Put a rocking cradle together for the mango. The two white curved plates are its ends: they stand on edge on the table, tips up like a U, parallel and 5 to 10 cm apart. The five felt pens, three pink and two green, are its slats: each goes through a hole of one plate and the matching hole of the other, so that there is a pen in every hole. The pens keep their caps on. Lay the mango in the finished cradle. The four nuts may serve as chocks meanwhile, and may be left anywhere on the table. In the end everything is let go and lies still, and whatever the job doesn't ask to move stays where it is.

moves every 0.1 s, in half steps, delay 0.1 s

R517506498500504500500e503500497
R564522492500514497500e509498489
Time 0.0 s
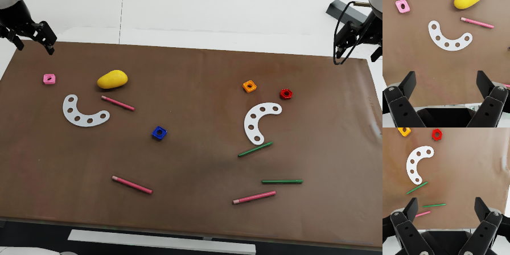C561 R609636380499600506599502489087e604593260 L393647394498600501599502483087e399595274

R631546479500528494500e518496475
R705576456500544492500e530494458
R757606420500556492500e537492438
R686584424503542494500e529492440
R686600388503544497500e532492420
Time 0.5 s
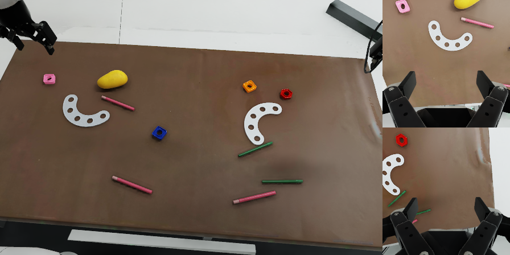C561 R642647375504600503595497468087e608593258 L393647394498600501599502483087e399595274

R687618355503548497500e536494406
R637592380503538497500e529494417
R638620352503542503500e534498408
R621638334503544506500e537502402
R611660317503546509500e540506397
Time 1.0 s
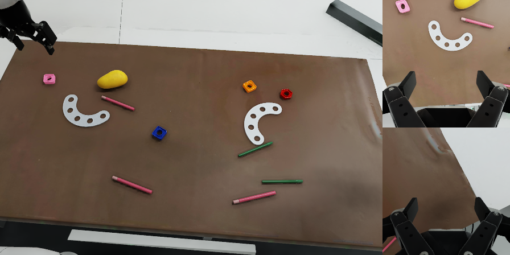C561 R679667352507600499582494443087e614592249 L393647394498600501599502483087e399595274

R579664319504540513500e539510395
R536642351507532513500e533510401
R499598405510520510500e524510417
R477550461510510507500e516508435
R473514495508504503500
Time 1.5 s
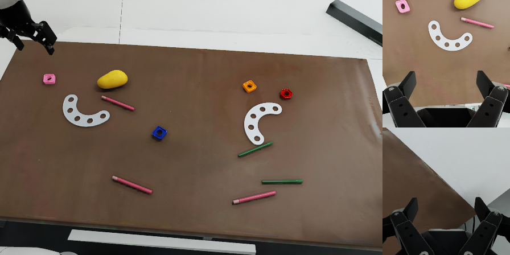C561 R696694321501600497566497425087e619593239 L393647394498600501599502483087e399595274

R478498509507502502500
R484494512507500499500
R487496507
R489496505506502500500
R489496502
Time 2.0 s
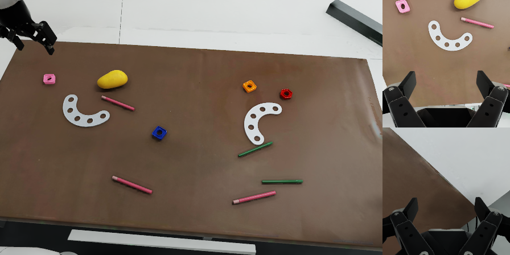C561 R694695321500600498566498425087e619593236 L393647394498600501599502483087e399595274

R490498501
R494498500
hold
hold
hold
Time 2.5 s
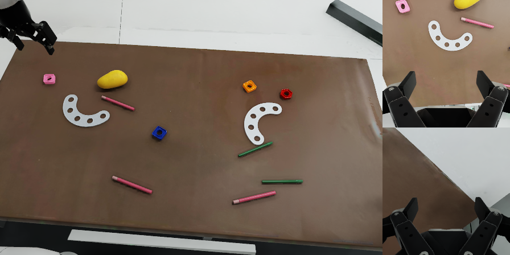C561 R693695321499600500565501424087e620594233 L393647394498600501599502483087e399595274

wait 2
R504502502
R504502502
R504502502
R503502500
R504502499 L514506506500502500500e503502506
R504502499 L556520524500512500500e509506522
R504502499 L622544548500524500500e521512543
R504502499 L703574570500538500500e539522568
R504502499 L781602577500550500500e562534590
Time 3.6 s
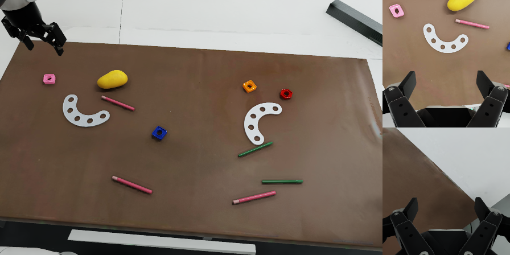C561 R692695321499600501565501424087e620594232 L403650396499600502597502477087e401596277

R504502499 L720582559500538500500e553530574
R504500502 L759596542500542500500e572540580
R504500502 L801610517501550499500e594550577
R504498502 L730580509501538499500e576540555
R503496500 L787604472501546499500e600552551
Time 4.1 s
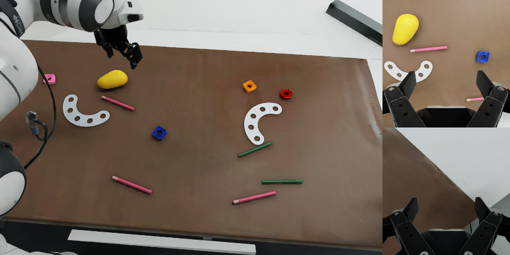C561 R693695321500600500565500424087e620593233 L454670403499600502585502448087e413602289

R503496500 L689568482501530499500e571540535
R503496500 L745594445501540499500e597552530
L795620399500550497500e620566519
L735596414500540497500e597554513
L754616376500544497500e612566502
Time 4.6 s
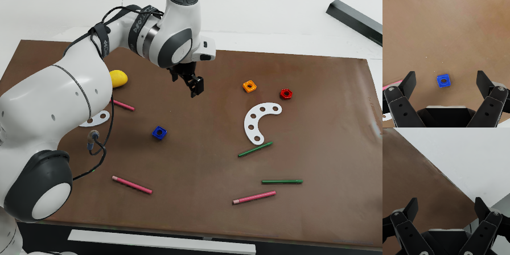C561 R693695321500600500565500424087e620593233 L497687393499600502570502428087e428609294

L742618358500544497500e611570489
L673582398502530496500e580552491
L664582385500530497500e580554483
L635568395500526497500e567548481
L604552418500520497500e551538485
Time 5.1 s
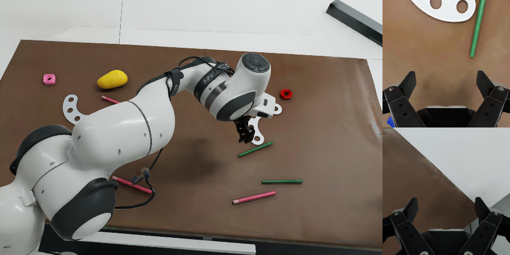C561 R693695321500600500565500424087e620593234 L543710363500600501546501411087e448620292

L568530453500512497500e533526491
L534510487
L512496510
L505492517
L504492513
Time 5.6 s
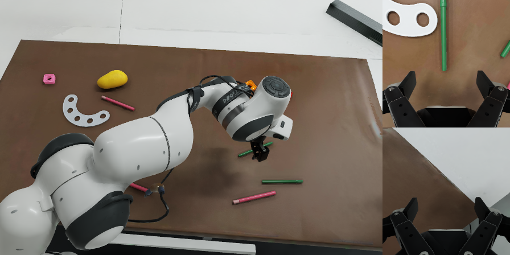C561 R693695321500600500565500424087e620593234 L553716353500600501539501408087e454624290

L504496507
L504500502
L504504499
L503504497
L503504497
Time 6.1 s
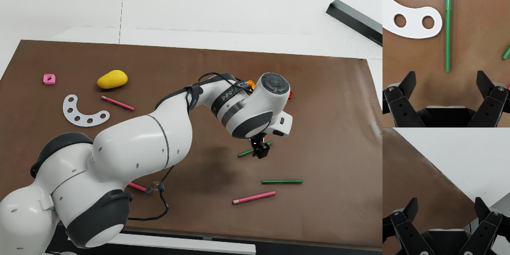C561 R693695321500600500565500424087e620593234 L553715355501600501540501408087e453624290

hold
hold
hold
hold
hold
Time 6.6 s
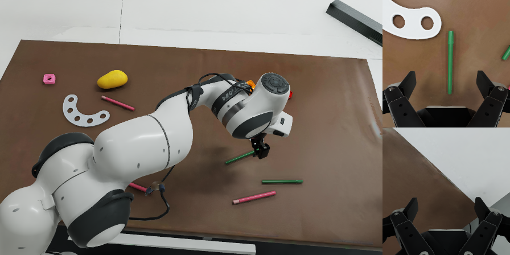C561 R693695321500600500565500424087e620593234 L553716355501600501540500408087e454625290

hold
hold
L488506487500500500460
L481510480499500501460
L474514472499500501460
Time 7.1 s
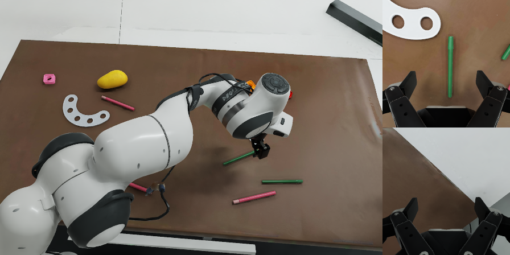C561 R693695321500600500565500424087e620593234 L554716355501600501540500408086e454625290

L470514471499500501464
L471514475499500501480
L472510479500500500489
L475508482
L476508484
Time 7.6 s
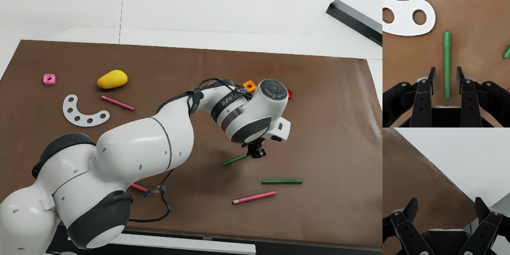C561 R693695321500600500565500424087e620593234 L552720352500600500539500408033e454625290

L476510484
L478506485
L479500487
L481496485
L482492487
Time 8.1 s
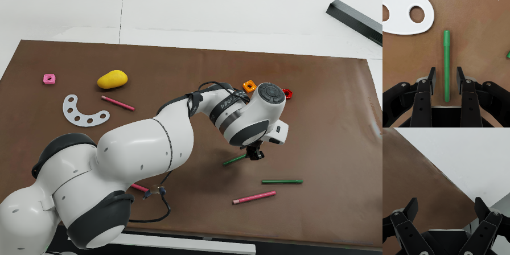C561 R693695321500600500565500424087e620593234 L552723352500600500539500408034e454625290

L482492487
L481492488
L479494487
L479502487
L482508490
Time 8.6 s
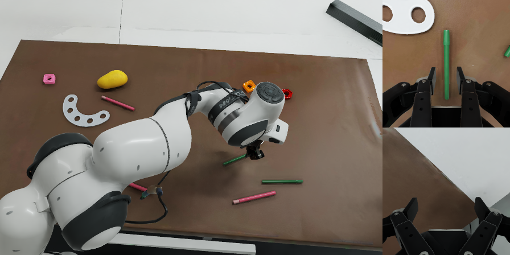C561 R693695321500600500565500424087e620593234 L551721352501600501539500408034e453623289

L489514494
L496512498
L501508501
L504502502
L506500503
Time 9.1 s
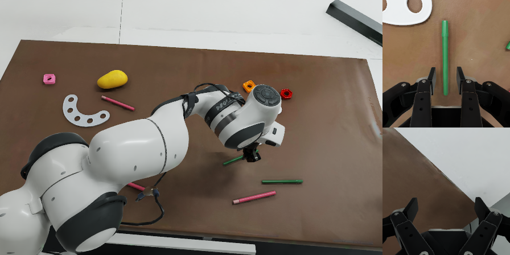C561 R693695321500600500565500424087e620593234 L549722350500600500539500408034e451621288

L506500503
L506500503
L506500503
L506500503
L506500503
L506500503
L506500503
L506500503
L504502502
L503504503
L501504501
